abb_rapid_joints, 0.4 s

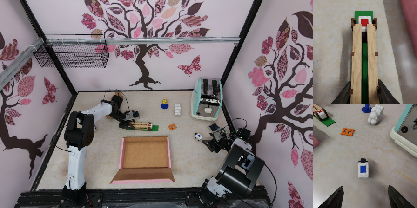R joints -39 82 38 -30 -51 -70, 279 -366 80, 64 48 -60, 61 -79 2, 69. L joints -15 131 97 -48 40 76, 415 75 28, -5 -64 -76, -100 7 0, 39. Camera -143 -54 879, 65 -2 -76, -3 -100 0
T_ROB_R: MoveAbsJ [-38.9,82.1,37.9,-29.7,-51.1,-70.1], vmax, fine, tool0;
T_ROB_R: g_MoveTo 69.1;
T_ROB_L: MoveAbsJ [-15.0,130.9,97.4,-47.7,39.7,75.7], vmax, fine, tool0;
T_ROB_L: g_MoveTo 38.8;

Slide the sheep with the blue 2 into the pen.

T_ROB_R: MoveAbsJ [-39.1,81.8,38.2,-30.0,-54.0,-69.9], vmax, fine, tool0;
T_ROB_R: g_MoveTo 67.0;
T_ROB_L: g_MoveTo 20.0;
